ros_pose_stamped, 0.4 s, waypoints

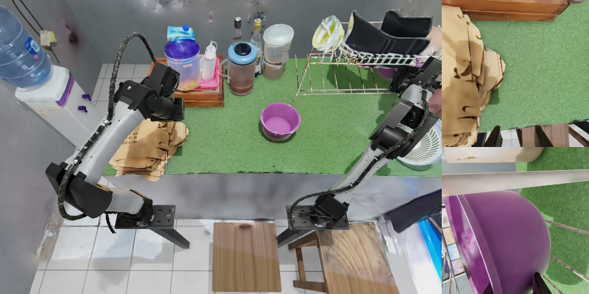R 521 -660 171, 85 -22 -48, -47 13 -88, 28. L 281 179 245, 44 -13 -89, -2 -99 13, 30. Camera -187 14 901, 47 2 -88, 1 -100 -2
right_pose: {position: {x: 0.5208, y: -0.6600, z: 0.1711}, orientation: {x: -0.525, y: 0.682, z: -0.400, w: 0.314}}
right_gripper: {position: 0.0281}
left_pose: {position: {x: 0.2815, y: 0.1792, z: 0.2453}, orientation: {x: 0.972, y: 0.005, z: 0.227, w: 0.067}}
left_gripper: {position: 0.0304}

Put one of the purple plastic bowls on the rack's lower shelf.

right_pose: {position: {x: 0.4714, y: -0.6423, z: 0.1980}, orientation: {x: -0.538, y: 0.690, z: -0.377, w: 0.304}}
right_gripper: {position: 0.0279}
left_pose: {position: {x: 0.2812, y: 0.1790, z: 0.2453}, orientation: {x: 0.972, y: 0.004, z: 0.226, w: 0.068}}
left_gripper: {position: 0.0303}
